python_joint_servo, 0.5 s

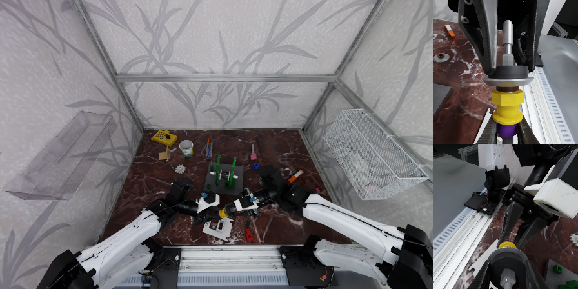R joints 43 69 43 -16 -53 -49, 132 0 203, -21 89 -41, 93 31 20, 39. L joints -33 59 25 -8 56 24, 127 50 157, -12 -92 -38, -98 5 20, 22. Camera -51 61 800, 64 -1 -77, -1 -100 0
right.servo_j([0.750, 1.210, 0.748, -0.283, -0.926, -0.850])
right.gripper.move(0.039)
left.servo_j([-0.581, 1.033, 0.445, -0.137, 0.981, 0.413])
left.gripper.move(0.022)

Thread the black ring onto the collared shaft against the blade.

right.servo_j([0.759, 1.228, 0.753, -0.281, -0.914, -0.863])
right.gripper.move(0.028)
left.servo_j([-0.583, 1.035, 0.442, -0.132, 0.978, 0.414])
left.gripper.move(0.011)
